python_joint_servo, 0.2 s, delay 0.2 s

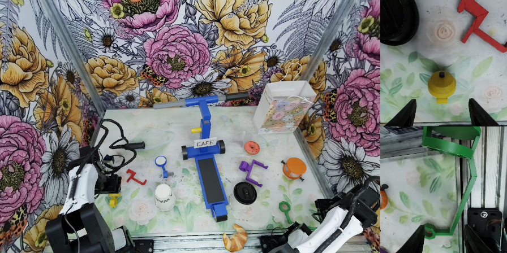R joints -60 38 40 -74 -1 35, 70 -419 113, 17 -26 -95, -98 6 -19, 50. L joints 24 75 52 -62 2 23, 207 389 83, 9 -1 -100, 0 -100 1, 68. Camera -109 72 860, 64 -2 -77, -3 -100 0
right.servo_j([-1.046, 0.666, 0.694, -1.287, -0.013, 0.619])
right.gripper.move(0.050)
left.servo_j([0.417, 1.317, 0.901, -1.076, 0.040, 0.410])
left.gripper.move(0.068)

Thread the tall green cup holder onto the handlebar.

right.servo_j([-1.204, 0.724, 0.652, -1.259, -0.028, 0.584])
right.gripper.move(0.048)
left.servo_j([0.417, 1.317, 0.901, -1.076, 0.040, 0.407])
left.gripper.move(0.069)
